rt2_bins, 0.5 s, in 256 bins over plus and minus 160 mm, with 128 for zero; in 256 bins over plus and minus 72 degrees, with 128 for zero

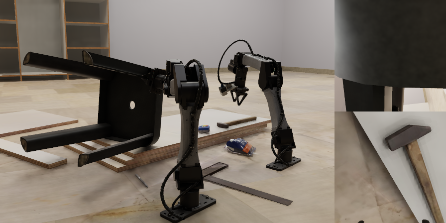R 376 -476 221, 19 -9 -98, 87 -44 21, 51. L 426 135 382, 99 4 11, 10 23 -97, 8. Camera -674 1051 503, 71 -68 -18, -69 -72 0

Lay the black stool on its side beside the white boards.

0 128 128 128 128 128 128 114 151 135 111 122 129 128 255
